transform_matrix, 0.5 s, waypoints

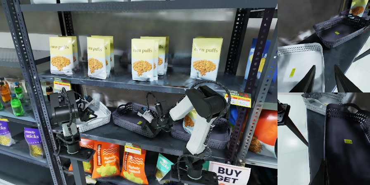R 210 -23 82, 24 77 -59, 97 -23 10, 3. L 213 294 125, 68 -57 -46, -68 -72 -12, 46. Camera -597 -207 675, 89 23 -40, 25 -97 0
right matrix: 0.063 0.968 0.244 0.210 0.592 -0.233 0.771 -0.023 0.803 0.096 -0.588 0.082; gripper: 0.003
left matrix: 0.264 -0.679 0.685 0.213 -0.392 -0.724 -0.567 0.294 0.881 -0.118 -0.458 0.125; gripper: 0.046

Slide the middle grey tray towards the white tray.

right matrix: -0.064 0.995 0.080 0.215 0.593 -0.026 0.805 -0.049 0.802 0.099 -0.589 0.078; gripper: 0.000
left matrix: 0.387 -0.647 0.657 0.222 -0.456 -0.754 -0.473 0.296 0.801 -0.117 -0.587 0.080; gripper: 0.045
